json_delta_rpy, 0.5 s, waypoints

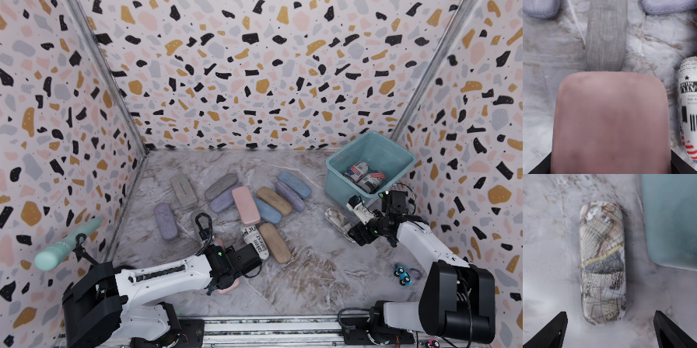R 299 -308 75, 44 18 -88, 55 -83 11, 80. L 184 171 80, 53 22 -82, 47 -88 8, 71. Camera -130 58 878, 64 -3 -77, -2 -100 2

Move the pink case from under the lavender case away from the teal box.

{"right": {"position": {"x": 6.2, "y": 12.4, "z": -1.1}, "rotation": {"roll": 2.1, "pitch": -2.8, "yaw": 2.4}}, "left": {"position": {"x": -23.2, "y": 25.9, "z": -44.8}, "rotation": {"roll": -1.8, "pitch": 2.6, "yaw": 0.4}, "grip": 0.32}}
